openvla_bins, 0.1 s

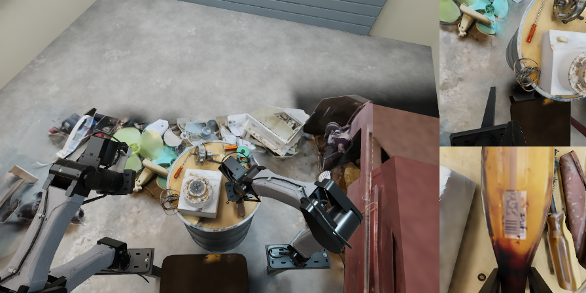R 67 173 937, -8 30 95, 98 -16 14, 31. L -271 118 759, 19 24 95, 98 -4 -18, 0. Camera 925, -2 -52 -86

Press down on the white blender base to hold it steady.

128 128 128 128 128 128 0 128 128 128 128 128 128 0
